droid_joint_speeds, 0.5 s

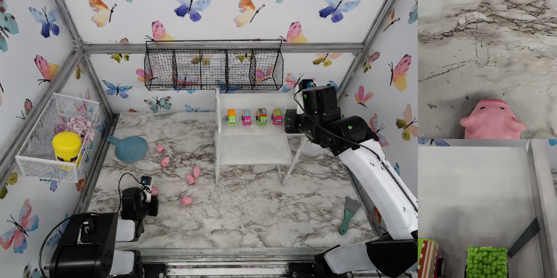R joints 23 82 97 -52 18 12, 379 -206 362, 81 0 -59, 1 -100 1, 36. L joints 0 79 6 34 9 7, 279 287 15, 76 -14 -63, -17 -99 1, 22. Camera -126 68 872, 63 -1 -77, -1 -100 1

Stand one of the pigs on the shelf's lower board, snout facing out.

[0.08, -0.10, 0.11, -0.14, -0.09, -0.06, 0.60, -0.12, -0.21, 0.30, -0.57, 0.25, 0.30, 0.80]
